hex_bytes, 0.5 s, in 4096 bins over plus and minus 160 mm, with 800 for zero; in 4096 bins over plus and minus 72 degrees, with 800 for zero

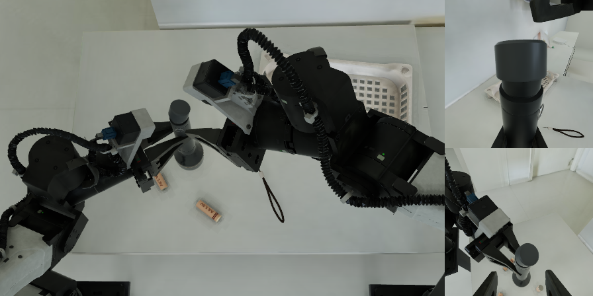R -53 572 233, -84 44 31, 34 0 94, 47. L -95 669 248, 87 10 48, 48 0 -88, 21. Camera 853, -4 95 32, 100 5 0

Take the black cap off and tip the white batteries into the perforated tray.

8458298768748D68DD81C800800800800800800FFF
